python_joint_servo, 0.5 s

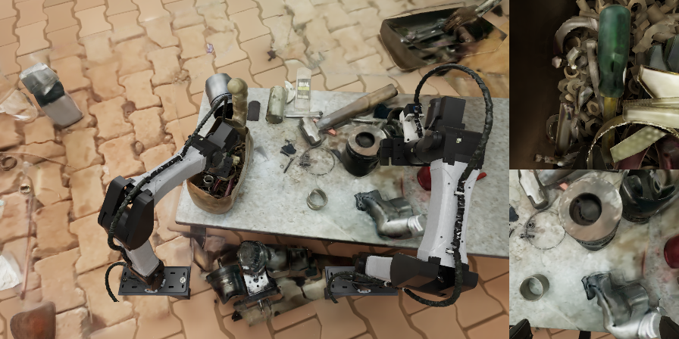R joints -13 77 97 -84 -5 -11, 274 -365 270, 44 -1 -90, -1 -100 1, 93. L joints -34 102 78 -51 -14 -14, 342 136 71, 34 6 -94, -28 -95 -16, 6. Camera -123 6 951, 46 0 -89, 0 -100 0
right.servo_j([-0.230, 1.351, 1.699, -1.466, -0.086, -0.197])
right.gripper.move(0.093)
left.servo_j([-0.587, 1.780, 1.356, -0.887, -0.242, -0.243])
left.gripper.move(0.006)

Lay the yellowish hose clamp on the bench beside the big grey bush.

left.servo_j([-0.609, 1.771, 1.632, -1.176, -0.240, -0.267])
left.gripper.move(0.000)
